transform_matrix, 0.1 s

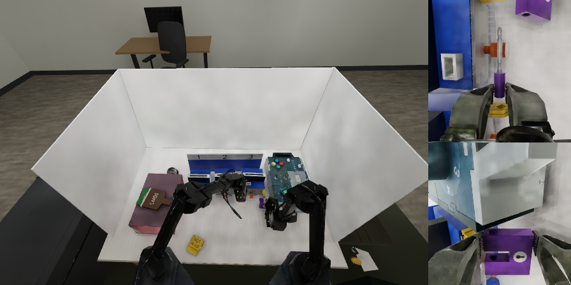R 331 -221 49, 76 -8 -65, -65 4 -76, 54. L 381 -82 68, 16 -20 -97, -98 3 -17, 14. Camera -123 36 1010, 69 4 -72, 3 -100 -3
right matrix: -0.087 -0.645 0.759 0.331 -0.996 0.038 -0.081 -0.221 0.024 -0.763 -0.646 0.049; gripper: 0.054
left matrix: -0.064 -0.985 0.161 0.381 -0.978 0.031 -0.204 -0.082 0.196 -0.170 -0.966 0.068; gripper: 0.014

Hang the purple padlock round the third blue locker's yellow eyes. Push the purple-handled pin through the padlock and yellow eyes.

right matrix: -0.088 -0.644 0.760 0.331 -0.996 0.037 -0.084 -0.220 0.026 -0.764 -0.645 0.049; gripper: 0.042
left matrix: -0.065 -0.985 0.161 0.380 -0.978 0.031 -0.204 -0.082 0.196 -0.170 -0.966 0.068; gripper: 0.000
